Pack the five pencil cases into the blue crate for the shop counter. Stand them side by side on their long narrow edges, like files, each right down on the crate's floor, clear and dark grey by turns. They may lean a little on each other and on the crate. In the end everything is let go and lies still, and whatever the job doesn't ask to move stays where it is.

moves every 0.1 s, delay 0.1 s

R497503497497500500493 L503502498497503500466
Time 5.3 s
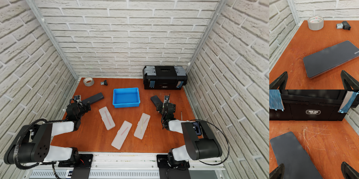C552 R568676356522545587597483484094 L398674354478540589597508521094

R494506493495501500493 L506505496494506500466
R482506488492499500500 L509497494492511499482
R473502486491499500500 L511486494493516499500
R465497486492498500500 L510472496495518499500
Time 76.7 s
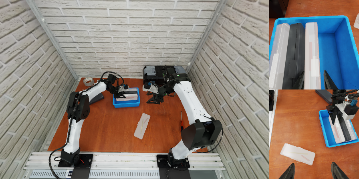C552 R523631337433574506507498600060 L485678375569573505506500400032

R489503499499497499500 L497471497
R489503499499497499500 L490474496498498503500
R489503499499497499500 L483477495498497504500
R489503499499497499500 L468484494498495507500
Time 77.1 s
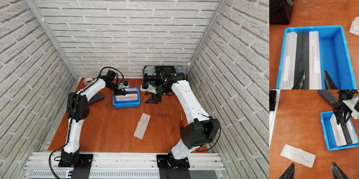C552 R520631336432574504504498600060 L485670375569573505506500400032

R489503500499497499500 L456484495499493509500
R492503500 L463483496501494508500
R493503500 L460483493501494509500
R494503500498498499500 L459487491501494510500
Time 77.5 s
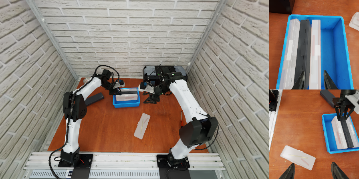C552 R518631336432573502501498600060 L475669376565576505512497401032

R492503499 L454491489499493512500
R492503499 L448492490499492513500
R492503498499498499500 L446492490499491513500
R492503499499498499500 L447492489499492513500
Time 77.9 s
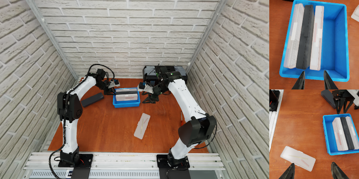C552 R516632336432574501499498600060 L462668375559580508519495402032

R492503500 L448492488499492513500
R491504500498498499500 L448491489499493513500
R491503500498498499500 L449493488499493513500
R491503499498498499500 L448494489499493513500
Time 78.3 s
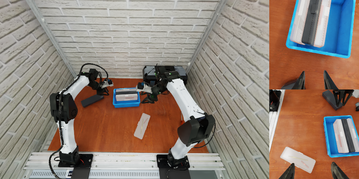C552 R514631336432573499497498600060 L448668374552585510528495404032

R492503499499498499500 L448497488499492513500
R492503498499498499500 L449497489499492513500
R492503499499498499500 L449501489498492513500
R492503499498498499500 L449502490499493513500
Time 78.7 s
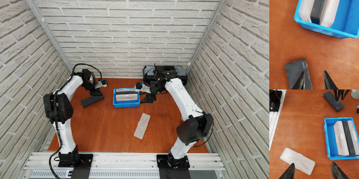C552 R512631336432573498494498600060 L433669374544589513537495407032

R492503499498498499500 L449505489499493514500
R494503499 L463502489499495511500
R493504498499498499500 L464502490499495511500
R493503498 L464502491500495511500
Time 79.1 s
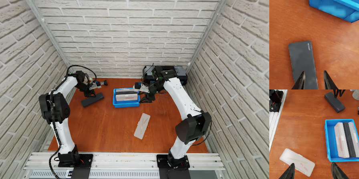C552 R510631336432573497493498600060 L420673372536592513544495410032

R493503499499498499500 L461505490499495511500
R494503500 L464504490499495510500
R494504500 L469502492500496509500
R495504499498499499500 L476503492499497509500
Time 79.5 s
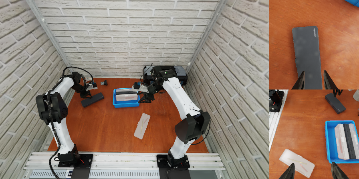C552 R509631336432573496491498600060 L410676371531594513549496413032

R495504498 L479503491499497508500
R495504499 L481502492499498507500
R496503499499499499500 L482502491499498507500
R496503499 L483501492499498507500
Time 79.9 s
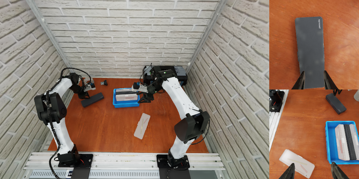C552 R508631336432573495490498600060 L406677371528595514551497414032

R496503499 L487501492498498506500
R496504499 L487501492498498506500
R496503499 L486502492498498505500
R498503500 L486503491498498505500
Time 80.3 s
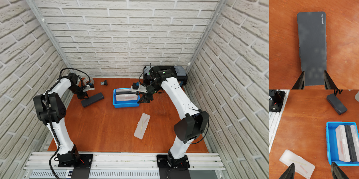C552 R507632336432573494489498599060 L403678371526595514552498415032

L488503492498498505500
L491502492498499505500
L494502492497500505500
L494502492497500505500
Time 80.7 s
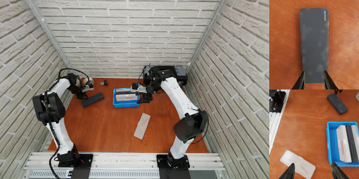C552 R507632336432573494489499599060 L402678371526595515553498415032

L494502492497499505500
L495501492498499504500
L497500493498500503500
L499497497
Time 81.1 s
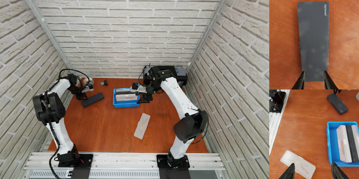C552 R507632336432573493490499599060 L400680369523597512554498416032

L500494500
L500493501
L501493502
L501493502
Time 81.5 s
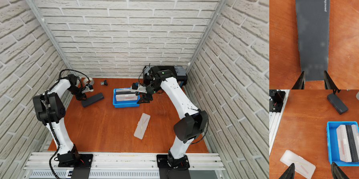C552 R507632336433574494490499599060 L400680369521597511554498416032

L501495502
L501496502
L501497502
L501498502
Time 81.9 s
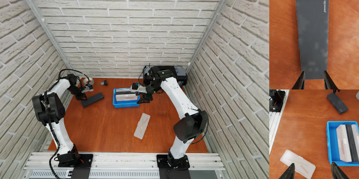C552 R507632336433574494490499599060 L400679369521597512554499416032

L500498502
hold
hold
hold
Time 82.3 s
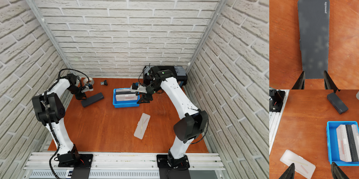C552 R507632336433574494490499599060 L399679369521597513554499416032

hold
L501501500500500499540
L501501500500500499540
L501501500501500499536
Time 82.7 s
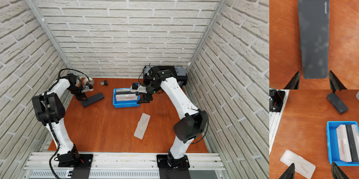C552 R507632336433574494490499599060 L399678369521597513554499416061

L501502501501500499516
L501505501502500499508
L501509501
L500515501
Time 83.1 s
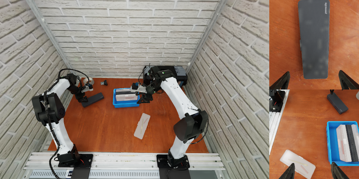C552 R507632336433574494490499599060 L400679369521597513554500416086

L500519503
L500525502
L500528502
L500525501
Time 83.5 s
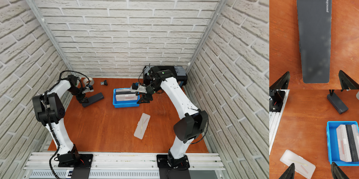C552 R507632336433574494490499599060 L400682369521597515553501415086

L500525501
L500526500
L500528498
L500526498
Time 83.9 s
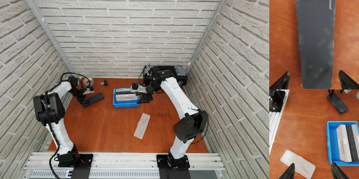C552 R507632336433574494490499599060 L400685370521596516553503415086

L501525498497500499500
L501526497497500499500
L501529495496500499500
L501528494495500499500
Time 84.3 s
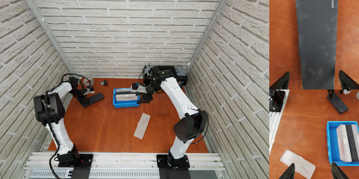C552 R507632336433574494490499599060 L400687370521596517553504415086

L501526495495500499500
L501526495495499499500
L501526494494499499500
L501526494494499498500
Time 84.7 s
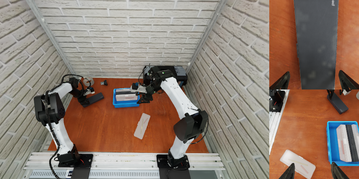C552 R507632336433574494490499599060 L400688370521596518553504415086

L501525494494499498500
L501524494494499499500
L502523494495499499500
L501523494495499499500
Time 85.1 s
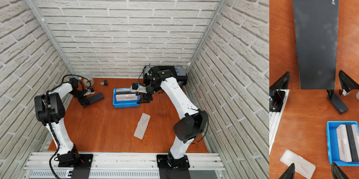C552 R507632336433574494490499599060 L400689370521596517553503415086

L500520494495499499500
L500513496497500499500
L500504499
hold
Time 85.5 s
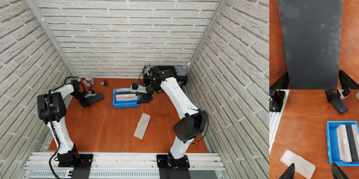C552 R507632336433574494490499599060 L400695368522597512553499415086

hold
hold
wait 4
L500499500500500500460
L500499500500500500460
